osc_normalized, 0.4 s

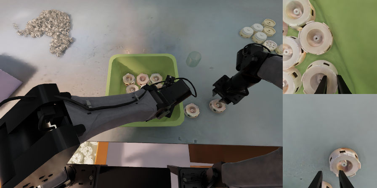R 311 -332 52, 8 -2 -100, -77 -64 -5, 29. L 278 -88 36, 40 -15 -91, -36 -93 -1, 20. Camera 63 -16 578, 43 2 -90, 3 -100 -1

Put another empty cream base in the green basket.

[-0.031, 0.009, -0.128, 0.030, 0.100, 0.007, 0.35, 0.062, 0.034, -0.026, 0.008, 0.002, 0.045, 0.86]
